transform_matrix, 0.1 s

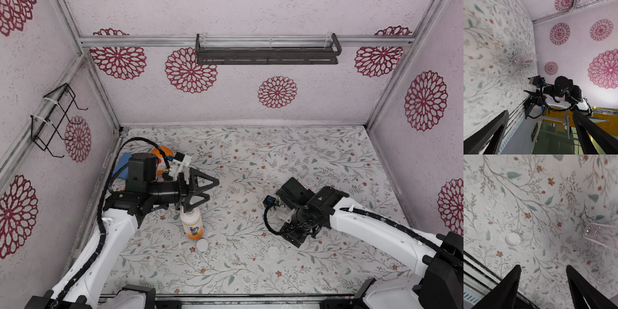R 210 -127 109, 21 8 -97, 81 -58 13, 65. L 248 119 267, 22 -93 -28, -10 -31 94, 91. Camera -130 59 878, 64 0 -77, -1 -100 0
right matrix: 0.553 0.806 0.213 0.210 0.813 -0.578 0.077 -0.127 0.185 0.130 -0.974 0.109; gripper: 0.065
left matrix: 0.969 -0.104 0.224 0.248 0.182 -0.311 -0.933 0.119 0.167 0.945 -0.283 0.267; gripper: 0.091

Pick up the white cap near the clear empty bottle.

right matrix: 0.520 0.847 0.111 0.193 0.849 -0.527 0.045 -0.113 0.097 0.071 -0.993 0.102
left matrix: 0.987 -0.080 0.136 0.241 0.122 -0.167 -0.978 0.092 0.101 0.983 -0.155 0.276
